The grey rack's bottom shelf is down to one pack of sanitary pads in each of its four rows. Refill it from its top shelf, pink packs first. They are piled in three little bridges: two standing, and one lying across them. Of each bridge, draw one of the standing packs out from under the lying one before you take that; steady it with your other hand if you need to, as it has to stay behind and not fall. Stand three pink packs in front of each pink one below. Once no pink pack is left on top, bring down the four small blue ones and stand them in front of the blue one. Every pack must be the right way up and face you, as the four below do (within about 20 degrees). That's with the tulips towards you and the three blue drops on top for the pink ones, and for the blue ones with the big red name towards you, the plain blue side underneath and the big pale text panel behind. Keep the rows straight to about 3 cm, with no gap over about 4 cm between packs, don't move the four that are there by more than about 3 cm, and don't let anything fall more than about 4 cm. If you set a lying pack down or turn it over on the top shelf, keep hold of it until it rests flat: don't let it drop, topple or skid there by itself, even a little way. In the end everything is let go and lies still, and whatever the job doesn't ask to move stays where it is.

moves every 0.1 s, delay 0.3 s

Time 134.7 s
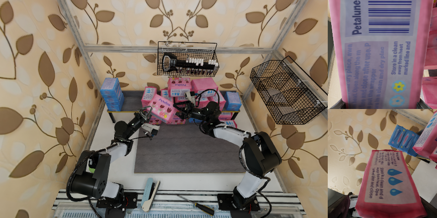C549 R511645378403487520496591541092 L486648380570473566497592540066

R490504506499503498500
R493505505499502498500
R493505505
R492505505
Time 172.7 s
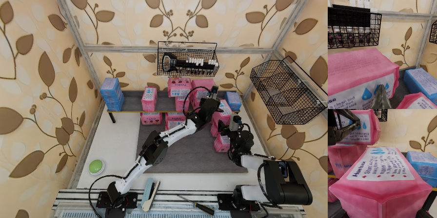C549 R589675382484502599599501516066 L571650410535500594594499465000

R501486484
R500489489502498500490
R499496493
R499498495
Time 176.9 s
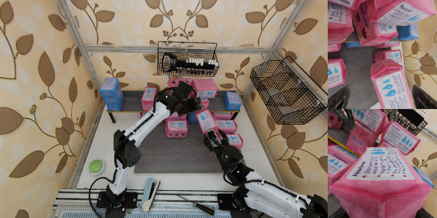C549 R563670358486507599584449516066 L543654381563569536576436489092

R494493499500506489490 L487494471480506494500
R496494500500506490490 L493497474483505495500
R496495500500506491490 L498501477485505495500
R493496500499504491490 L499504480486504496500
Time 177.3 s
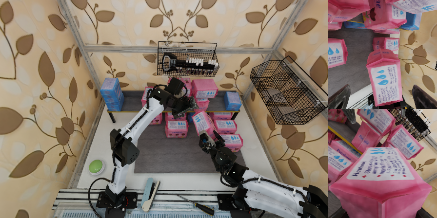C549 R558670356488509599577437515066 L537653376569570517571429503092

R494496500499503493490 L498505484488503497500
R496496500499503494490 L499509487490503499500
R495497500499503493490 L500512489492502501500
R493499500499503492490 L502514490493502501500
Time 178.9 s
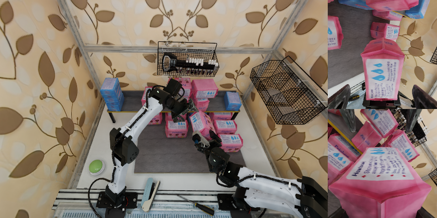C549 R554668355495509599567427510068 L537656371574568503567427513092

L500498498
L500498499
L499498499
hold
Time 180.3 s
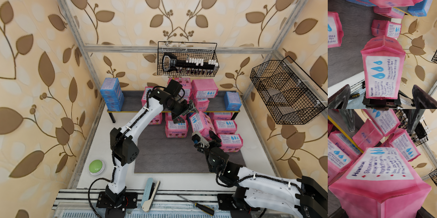C549 R554669355495510599566426511068 L538656370574567501567427513092

L510508504
L507506505
L505506505
L504506505
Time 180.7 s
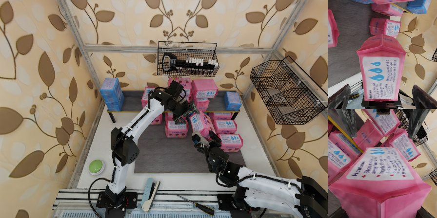C549 R554669355495510599566426511068 L540657369575566499566426512092

L503507505
L503506505
L503506504
L503506504
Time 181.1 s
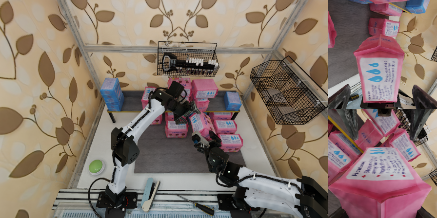C549 R554669355495510599566426511068 L541657369575566500565425511092

L502506503
L502504502
hold
hold
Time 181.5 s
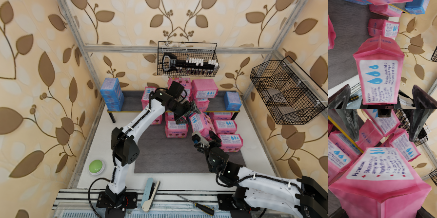C549 R554669355495510599566426511068 L541658370576565500565425511092

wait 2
L504502500
L508506500
L512511501
L513514502
L510513503
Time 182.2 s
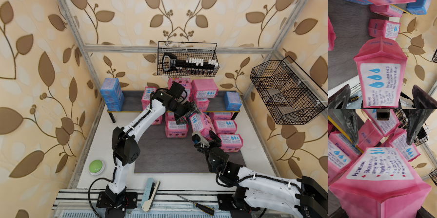C549 R554669355495510599567426510068 L542659370576565500565425511092

L508511504
L507508504
L507508504
L506509504
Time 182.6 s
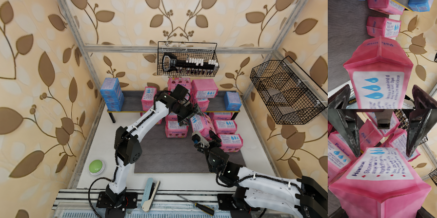C549 R554669355495510599567426510068 L546663369576565498565425511092

L504508504
L503508504
L504508503
L504507503
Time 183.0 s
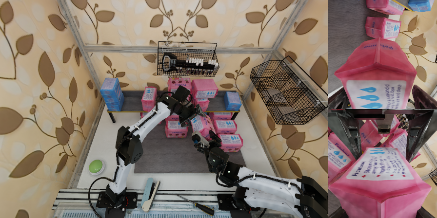C549 R554669355495510599567426510068 L548664369576565499565424511092

L503506503
L501504503
L499503503501499501460
L499501503501499501460
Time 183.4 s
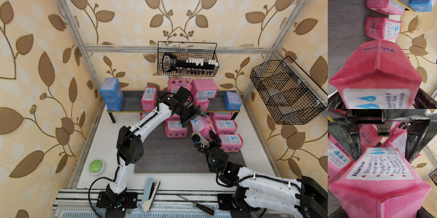C549 R554669355495510599567426510068 L550666369576565499565425511092

L499501503501499501460
L499501503501499501460
L499501503501499501460
L499501503501499501460
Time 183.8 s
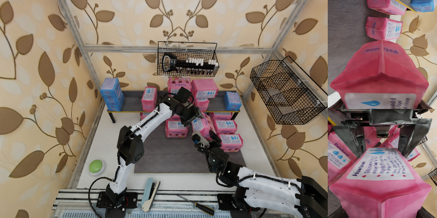C549 R554669355496510599567426510069 L550666370576565499565425512067

L499501503501499501460
L499500502
L499500502
hold
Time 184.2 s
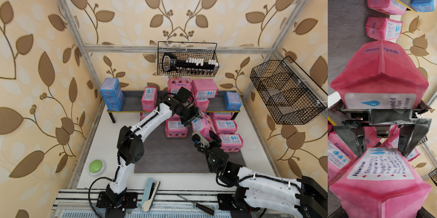C549 R554669355496510599567426510069 L550666370576565499565425512066

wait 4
R500500500500499500525
R500500500500499500525
R500500500500500500522
R502501500 L502494497
R503502495 L502489494500502496490
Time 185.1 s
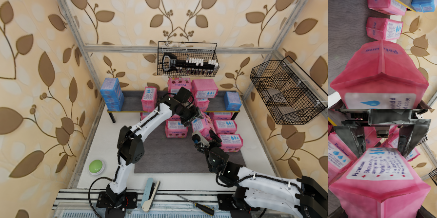C549 R554669355495510599567427510081 L550667370575567500566426512066

R503501491 L502490495500502496490
R504501484 L498485501501503496490
R506504481498502498500 L493480507503504496490
R509508478497503497500 L486476514506505497490
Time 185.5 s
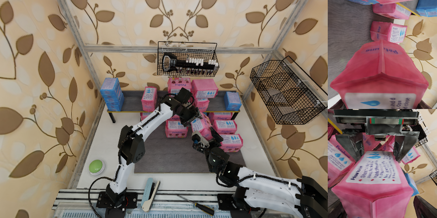C549 R553668355493509599568427511092 L550669371573568501568427513066

R510512476496504496500 L478478522508506499490
R514513480497503493500 L468489520510508503490
R518513486498503490500 L462498514511510506490
R523513500500501487500 L459506502512515510490
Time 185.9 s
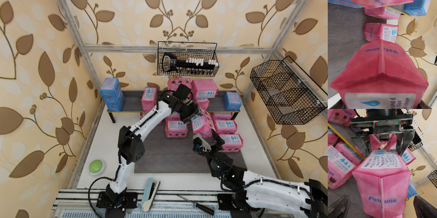C549 R552663347490506599570430512092 L548660375577564504564423505066

R522515510501498483500 L459507495514518511490
R519517518502496480500 L461506491515520511490
R512514519502492480500 L462509489515521512490
R505512519502488482500 L461508487515522513490
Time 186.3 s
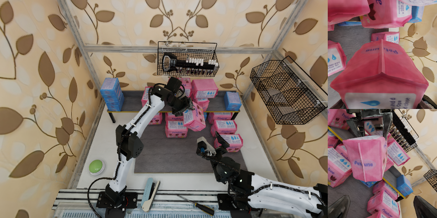C549 R556660345490504599570429510092 L537659380573568506568427493066

R502510519502487484500 L460506487515522514490
R501509519502486485500 L459505487515521515490
R499509518502485486500 L458502487515521515490
R499508518502485487500 L458502488515522515490
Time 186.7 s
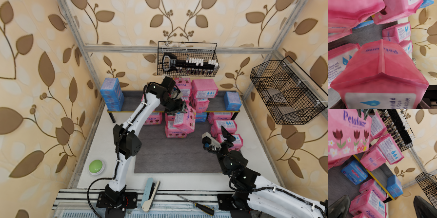C549 R564660352490502600559420507092 L527663379566575502572437470066

R498506518503485488500 L457501487515522515490
R497505519503485488500 L456500487515522515490
R498501519504485489500 L456501486515522515490
R499495519505485490500 L456504486513522515490
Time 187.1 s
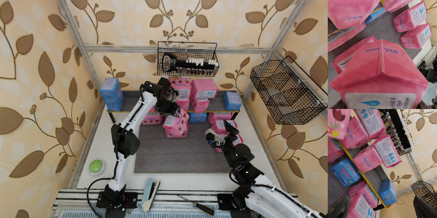C549 R569659359483499599549413508092 L517667378556583499571452449066

R500489519506486491500 L456508488512522516490
R500485518508486491500 L457509490510522516490
R500487518508486491500 L458510490510522517490
R502490518507487491500 L461509490508521516490
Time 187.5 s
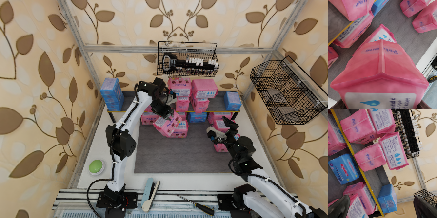C549 R573662367475503597538409513092 L506668376546589502563469429066

R502492518506487490500 L463509489507520516490
R503491519506488490500 L467507490506518514490
R504492519506488490500 L469507491504516514490
R505494519506488491500 L472507492503515513490
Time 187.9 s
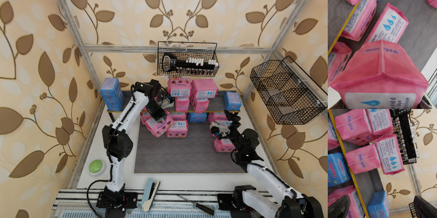C549 R576659374466500594530405511092 L496672376534594503550484415066

R505496519505489491500 L474507492503514513490
R505497519505489491500 L475511491501514513490
R505497519504489490500 L476512492501513513490
R506499520504490490500 L479515495502514513490
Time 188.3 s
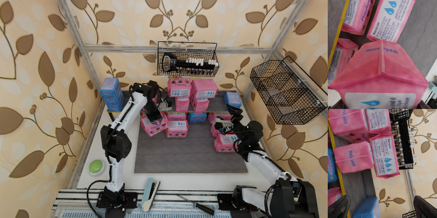C549 R580656382458498591520402508092 L490674376525597504538494407066

R506501520503490491500 L481519496503514514490
R505504521502491492500 L485525499503515514490
R505506521501492492500 L488528501504516515490
R502507518500493493500 L492529503504515514490
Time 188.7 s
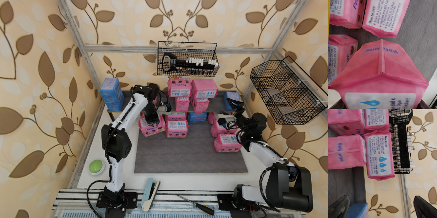C549 R583652389450497586511401503092 L486680376516599503525499403066

R500509515499495495500 L495529504503514512490
R499512511497496497500 L496527503502511511490
R499516510495498499500 L495525504500508509490
R498516509494499500500 L494526503498505508490
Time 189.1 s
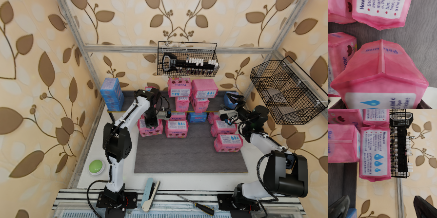C549 R584649396443496582503400497092 L484688378507600506512505401066

R498516508494499500500 L494525501497504508490
R499516507493500501500 L493523498496503507490
R498517506493500501500 L492520496496502507490
R497518506493500501500 L493519495496502506490
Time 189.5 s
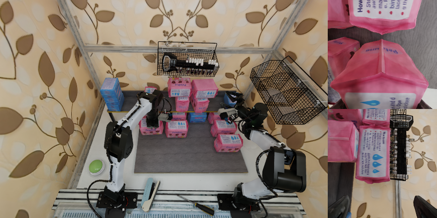C549 R584649399441496581500400495092 L485692381504599510505510401067

R497518507493500501500 L492519495496502506490
R497517508493500501500 L492520495495501506490
R498517507493501501500 L492520495495501506490
R499517506493501501500 L491518494495501506490
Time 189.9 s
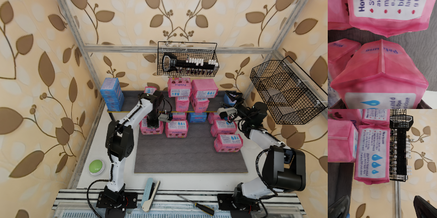C549 R583648399440496580500400494092 L485695383503599511503511401067

R500517505493501501500 L491515493495501506490
R502517506493501501500 L491513492495501506490
R502517506493502501500 L491512491495500506490
R502518505493502501500 L490512491495500506490
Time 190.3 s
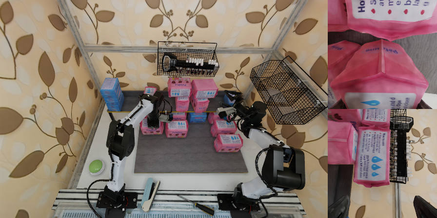C549 R582648400440496580500400494092 L486697384503599511503511401067

R501516504494501501500 L490512491495500506490
R501511502495501501500 L491511491495500505490
R500507501497501501500 L494508492496500504490
R500504500 L496504494497500502490
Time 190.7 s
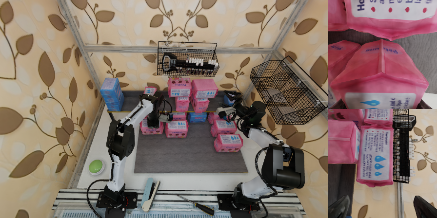C549 R583651401440498580500400498092 L485698384501599511502511401067

L498500496
L499500498
hold
hold
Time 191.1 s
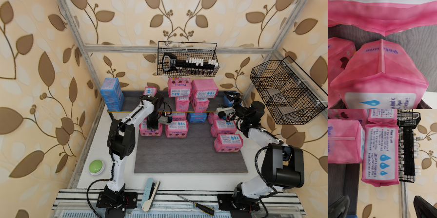C549 R583652402441500581501400500092 L483700383498600508502508400067

hold
hold
hold
hold
hold
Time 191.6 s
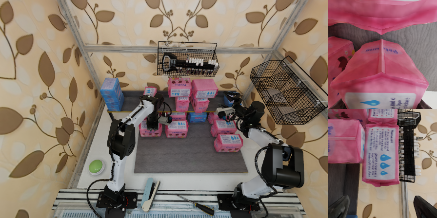C549 R583653401441500581501400501092 L483700382498600507502507400067

R500498500
hold
hold
hold
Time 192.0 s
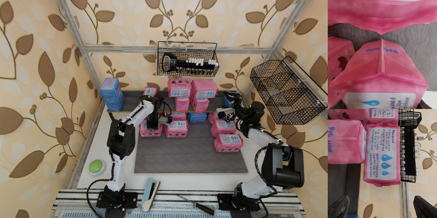C549 R583653401441500581501400501092 L483700382498600507502507400067

R498501503501501500500
R497502506501502501500
R497503506
R497504508500503501500
R498503508501503501500
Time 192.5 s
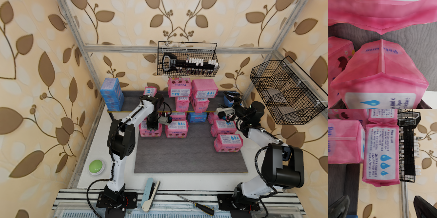C549 R582653402441499581501400500092 L483700382498600507502507400067

R498502508
R497501508
R497499509
R496497509
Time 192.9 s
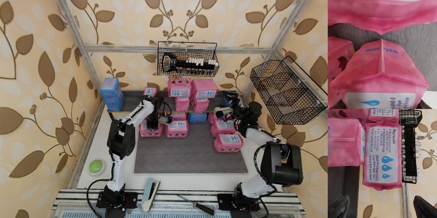C549 R581654403443499582502400500092 L483700382498600507502507400067

R498495507
R500491506
R501488504503501500500
R501488504503501500500
